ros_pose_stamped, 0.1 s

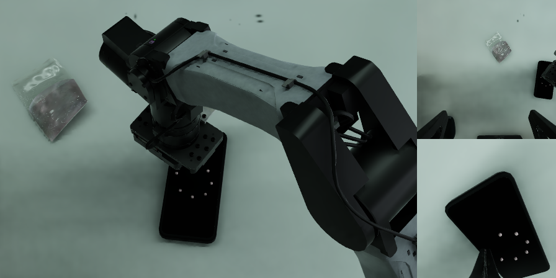R 300 36 38, 0 1 -100, -64 -77 -1, 2. L 267 273 306, 45 1 -89, -1 -100 -2, 95. Camera -83 17 823, 47 -3 -88, -6 -100 0
right_pose: {position: {x: 0.2996, y: 0.0359, z: 0.0381}, orientation: {x: -0.941, y: 0.339, z: 0.002, w: 0.006}}
right_gripper: {position: 0.0024}
left_pose: {position: {x: 0.2670, y: 0.2734, z: 0.3064}, orientation: {x: -0.973, y: 0.008, z: -0.230, w: 0.008}}
left_gripper: {position: 0.0946}

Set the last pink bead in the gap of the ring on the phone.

right_pose: {position: {x: 0.2975, y: 0.0322, z: 0.0281}, orientation: {x: -0.941, y: 0.337, z: 0.007, w: -0.004}}
right_gripper: {position: 0.0000}
left_pose: {position: {x: 0.2669, y: 0.2734, z: 0.3065}, orientation: {x: -0.973, y: 0.007, z: -0.230, w: 0.007}}
